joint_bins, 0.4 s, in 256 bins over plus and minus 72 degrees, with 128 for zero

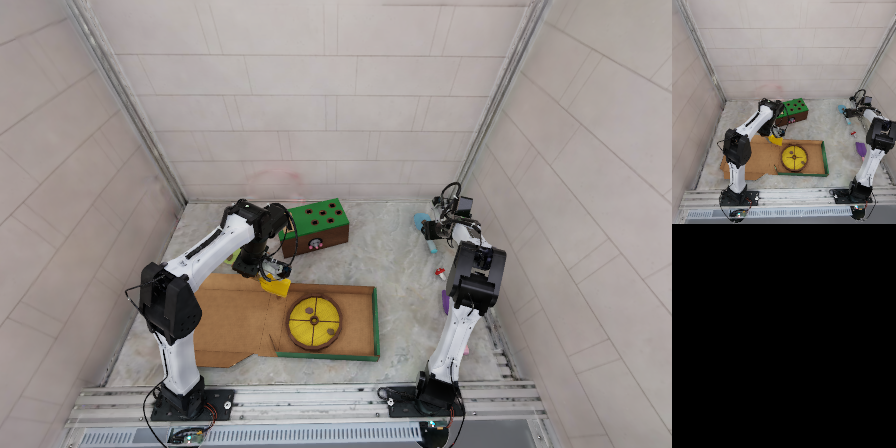R joints -19 126 96 -24 -20 -21, 541 -432 68, 62 14 -77, -16 99 5, 59. L joints -29 111 104 -92 -17 72, 313 189 160, 1 33 -94, 97 -22 -7, 23. Camera -122 -58 893, 64 -2 -77, -2 -100 1

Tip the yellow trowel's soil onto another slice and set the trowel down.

128 128 128 128 128 128 165 152 133 133 130 141 116 0
